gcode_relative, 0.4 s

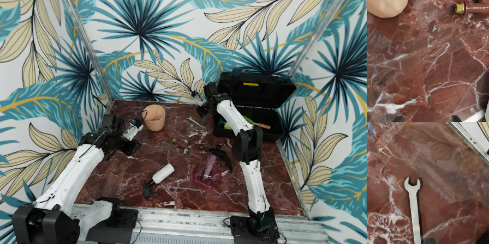R 564 -64 124, 48 30 -83, 70 -69 15, 0. L 275 244 173, 48 -29 -83, -51 -86 1, 41. Camera -101 20 817, 64 1 -77, 6 -100 3

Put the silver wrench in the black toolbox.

T1 G91 G1 X4.1 Y7.0 Z-25.3 A1.9 B3.0 C-0.1 S34.0
T2 G91 G1 X0.0 Y0.0 Z0.0 A0.0 B0.0 C0.0 S41.6
